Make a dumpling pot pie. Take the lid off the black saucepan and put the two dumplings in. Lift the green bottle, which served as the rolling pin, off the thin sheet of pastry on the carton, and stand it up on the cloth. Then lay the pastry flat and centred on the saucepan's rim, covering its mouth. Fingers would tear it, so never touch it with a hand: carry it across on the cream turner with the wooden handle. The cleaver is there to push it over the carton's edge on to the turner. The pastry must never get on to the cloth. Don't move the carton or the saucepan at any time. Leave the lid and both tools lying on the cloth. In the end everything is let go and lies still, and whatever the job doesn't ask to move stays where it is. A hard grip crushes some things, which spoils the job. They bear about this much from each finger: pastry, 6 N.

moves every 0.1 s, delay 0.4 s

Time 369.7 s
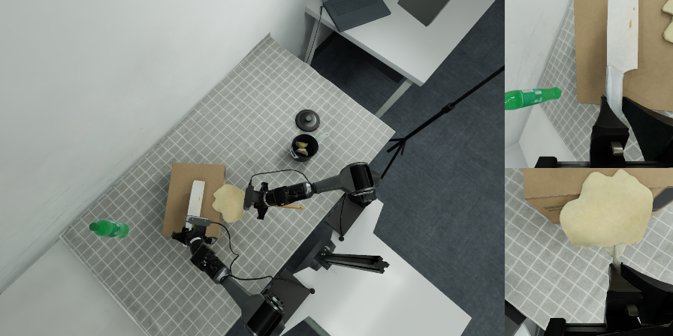C575 R502795295459591506514500599012 L438782268459581541586550488028

hold
hold
R500496500
R500491500
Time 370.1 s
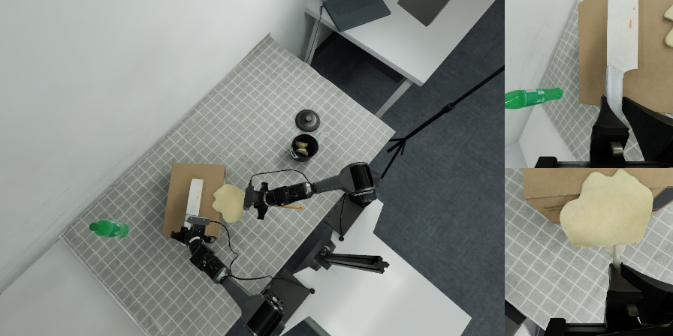C575 R502795295459591506514500599012 L438780269458580542586550490028

R499483500
R499476500
R500472499
R500470499
R500477499
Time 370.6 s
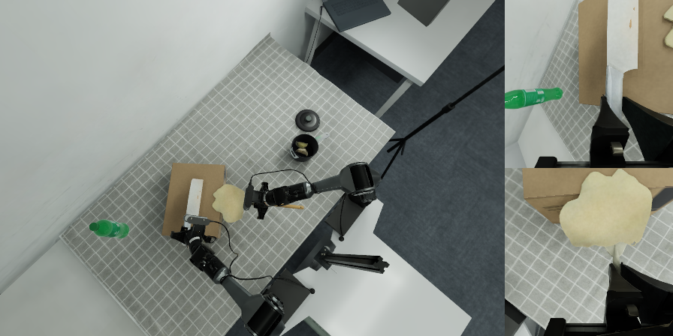C575 R502794295460591506514500599012 L438780269458580542586550491028

R500486499
R500492499
R499494499
R499494499
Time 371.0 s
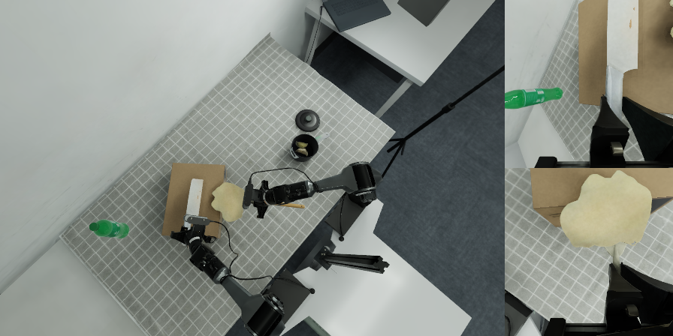C575 R502788295461592507515499599012 L438780269458580542586550491028

R499494499
R499494499
R499495499
R499497500
hold
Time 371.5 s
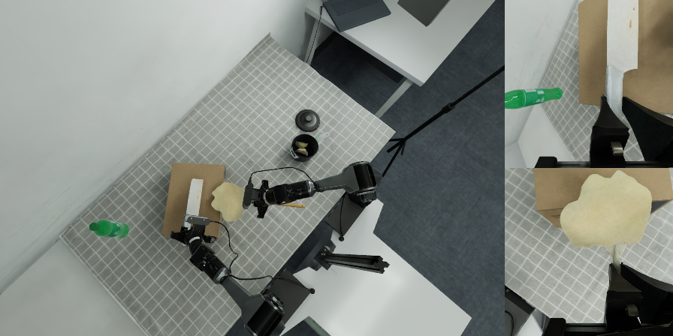C575 R502786295461592506514499599012 L438780269458580542586550491028

hold
hold
R507501504 L492500496500499499490
R513501509 L484500492501498497490
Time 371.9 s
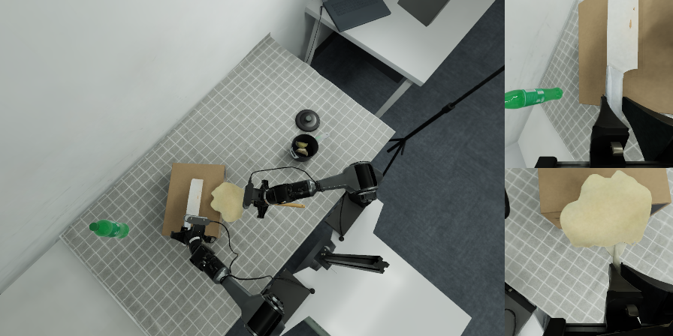C575 R502784295459591506514500599012 L438780269458580542586550491028

R522504516500499499490 L473501487502497494490
R526506522 L467504484502496491490
R527506524500499499490 L466505483502496491490
R528506524 L466505482503495490490
R528505525500500499490 L465505482503496490490
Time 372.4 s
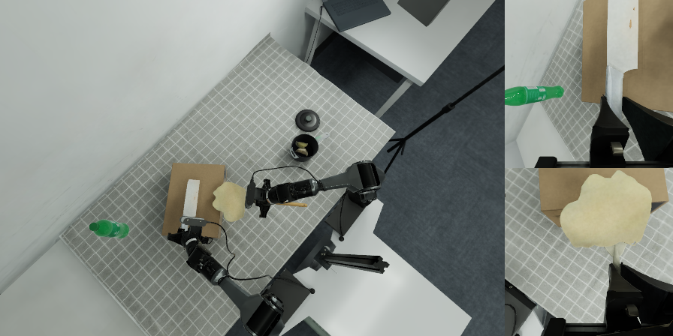C575 R503784295459591505513500599012 L435779268458580542587549493028

R528505524 L466504482503496490490
R529506524500500499490 L466506482503496489490
R529506524 L466508482503496488490
R529506524500499499490 L467510483503496488490
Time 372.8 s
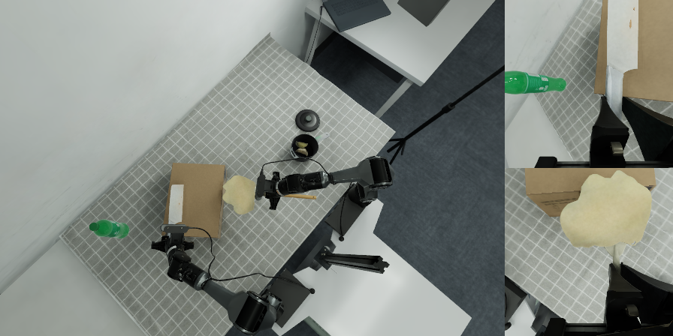C575 R514784303461592505512500599012 L421779261464583543592540501028

R529506525 L471519485502496488490
R529506525500499498490 L475528486501496487490
R529506524 L478533488501496486490
R529506523 L487539492500497486490
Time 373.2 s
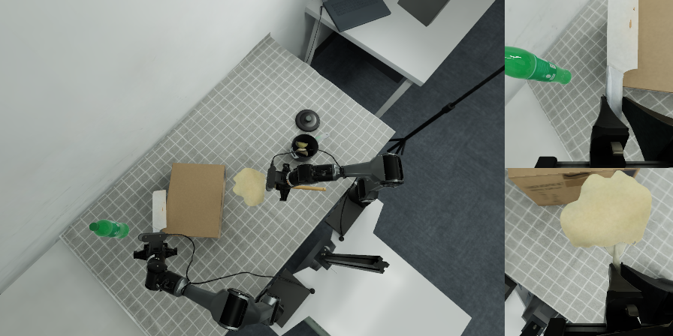C575 R524784311463593505512499599012 L408780255470585544595529509028

R531507523500500498490 L495543496500498487490
R531507523 L499546499499498488490
R523507516 L501534501500499492490
R525508515499500497490 L503533501500499493490
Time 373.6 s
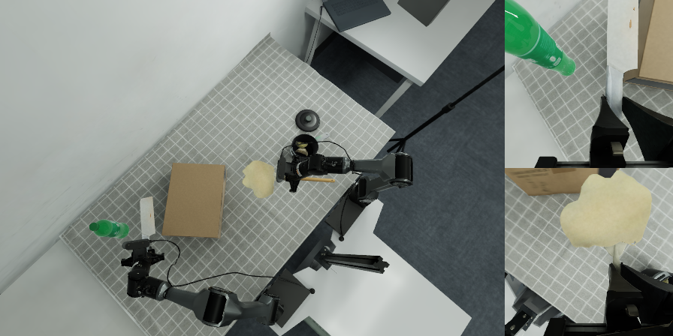C575 R534784320463593505511499599012 L397788250478587543597518514028

R529508518499500496490 L503536501499500493490
R533508521499500496490 L502541502499500494490
R535509522499500496490 L501538501499500495490
R537509523499499496490 L500530501
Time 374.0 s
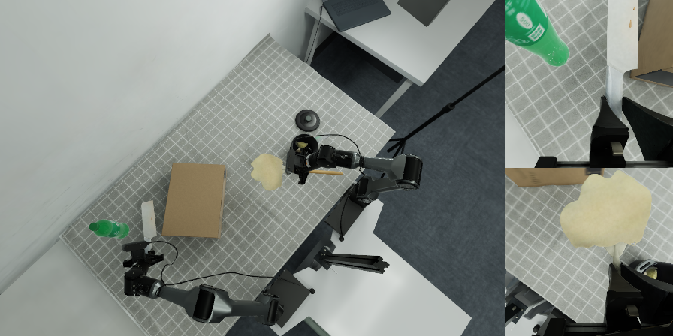C575 R542785327463593505511499599012 L396802248486590542598507517028

R534508520499499496490 L501522502
R534508520498499496490 L502514502
R535508521498499496490 L503509502
R533508519498499497490 L504506502
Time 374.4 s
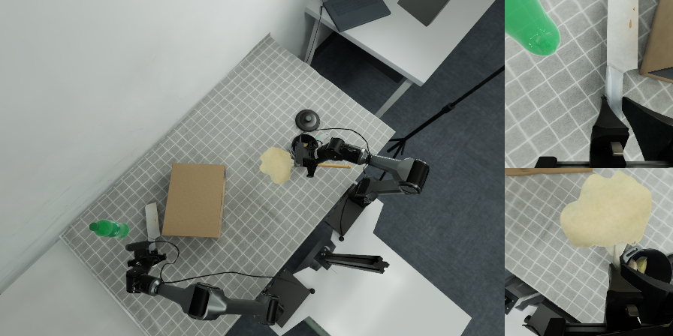C575 R552785335465593506512498599012 L396813248492591541598501518028

R534508518497499497490 L504506502
R535508519497499497490 L504505502
R532508517497499497490 L504506502
R530508516497499497490 L504505501
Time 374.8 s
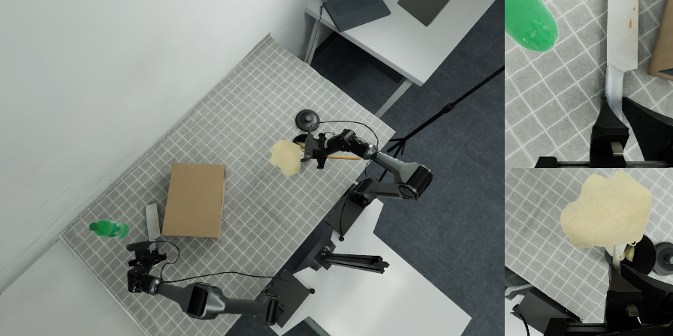C575 R561785342467594506511497599012 L396816248491591541598501519028

R526508514497500497490 L503503501
R522508513497500498490 L502502501
R518506511497500499490
R514506508496500499490
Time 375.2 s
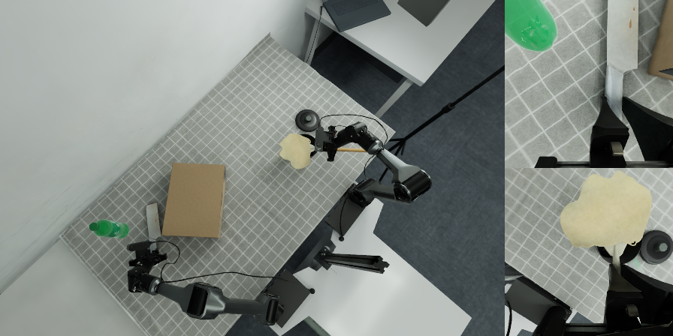C575 R572786350468595506511497599012 L396816248492591541598501518028

R510508506496500497490
R507510504496500496490
R506511503497500496490
R507511503497500495490
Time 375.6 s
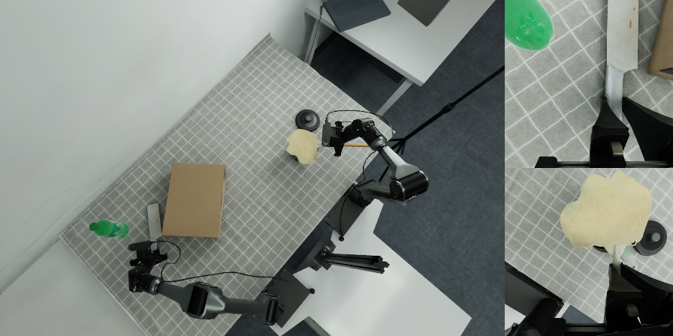C575 R580787356470595507511496599012 L396817248492591541598500518028

R507510503497500495490
R505511502497501495490
R502512500497501494490
R501510500498501496490
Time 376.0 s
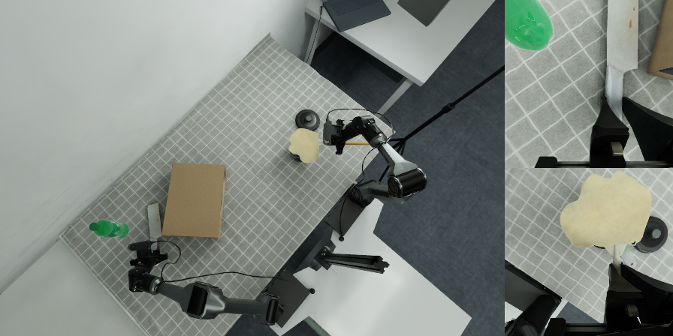C575 R582788358473596506510497599012 L397817249492591541598500518028

R501508499498501497490
R501506500
R500506500
R500506500
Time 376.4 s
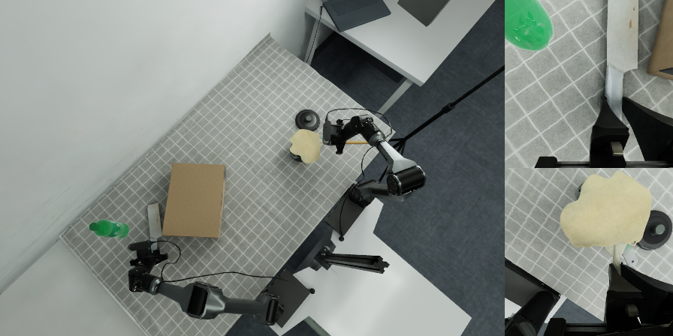C575 R584790358477597504509498600012 L397817249493591541598500518028

R500506500
R500505501
R501504500
R501503500
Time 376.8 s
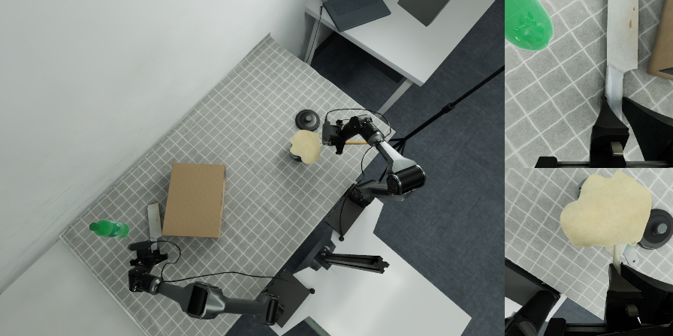C575 R584790358479598504509498600012 L397817249493591541598500518028

R500501499
R501501499
hold
R506500498 L500500500500500500519
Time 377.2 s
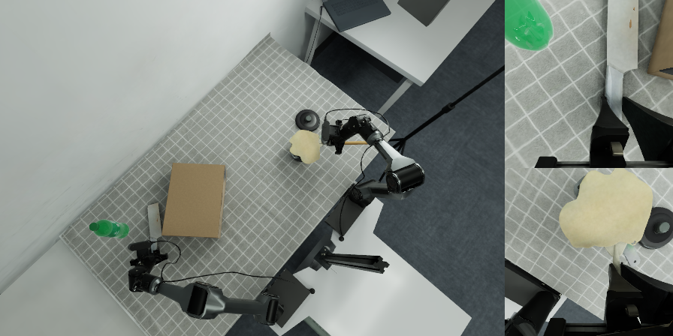C575 R584791358479598503510498600012 L397817249493591541598500518028

R512499498 L500500500500500500519
R518497497 L500500500500500500515
R522494496
R524492495499500499490
R524492493
R524493493 L501493496
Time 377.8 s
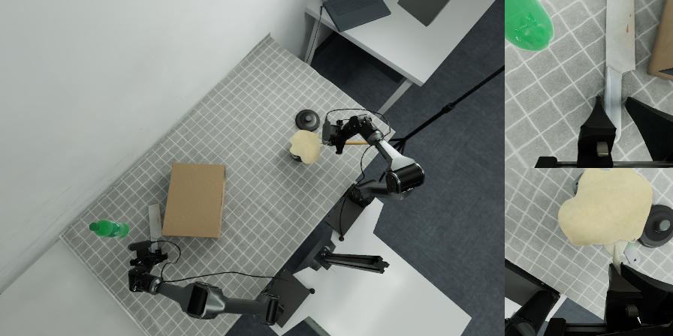C575 R585792359480598504510498599012 L397817249492591541598500518044

R525494494 L502486493
R522496494 L503475488
R518497494 L505471485
R514498493 L505472483
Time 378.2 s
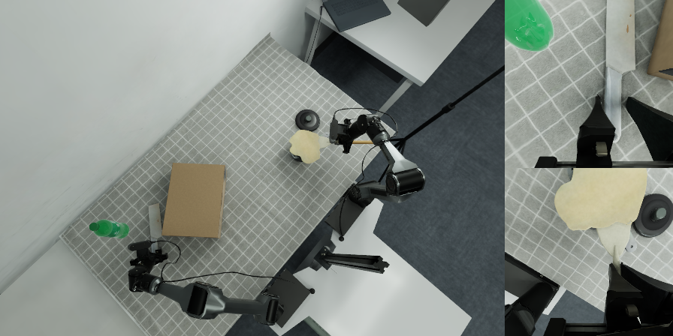C575 R593790359480598504512498599012 L397817249492591541598500518045

R511498493 L505476485
R512498493 L504480488
R513498494 L504484490
R512498494 L504487491
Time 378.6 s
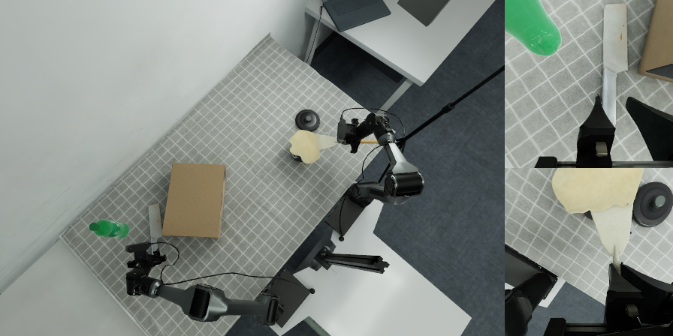C575 R599789359481598505512498599012 L396811247491590542598502518045

R509498493 L503490492
R508498493 L503493493
R507498493 L502496494
R507498493 L502498495
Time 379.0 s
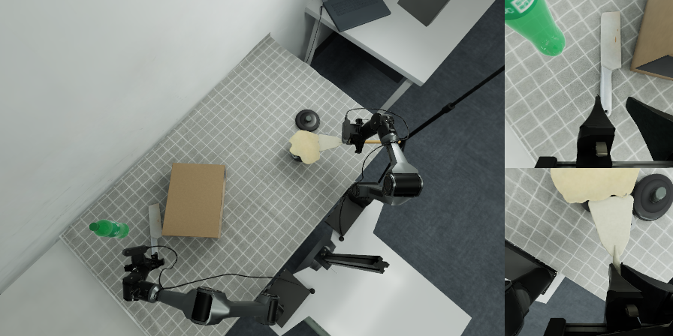C575 R604789359481598505512497599012 L397804244491590542599502517045

R506498493 L502498496
R503498494 L502498496
R501498494 L502498496
R499498494 L501498496
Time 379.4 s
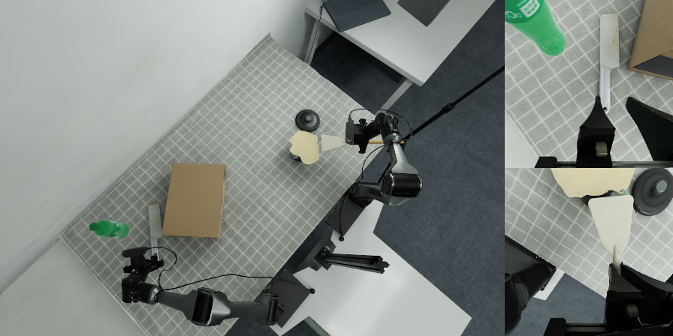C575 R608789359481598505511497599012 L397802243491590542599502517045

R498498494 L500499498
R498498494
R498498494
R498499495
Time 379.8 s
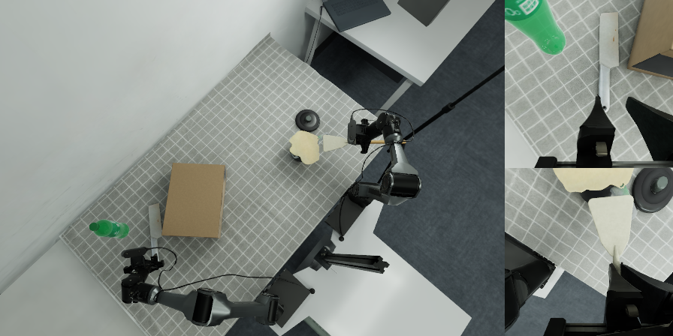C575 R610789359482598505511497599012 L398802243492591541599501517045

R499499497
hold
hold
hold
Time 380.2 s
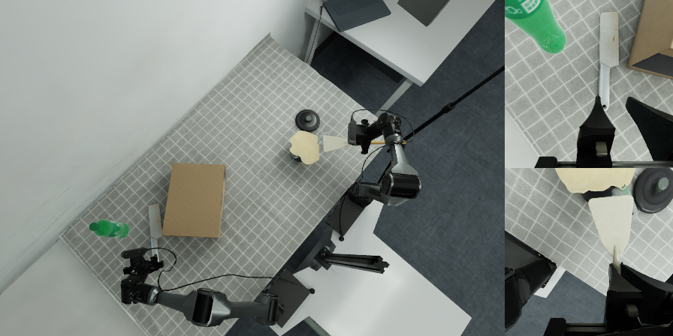C575 R609789358481598504511498599012 L398801242492591541598501517045

hold
R499498503502502500490
R499497504504504501490
R496495519506511503490
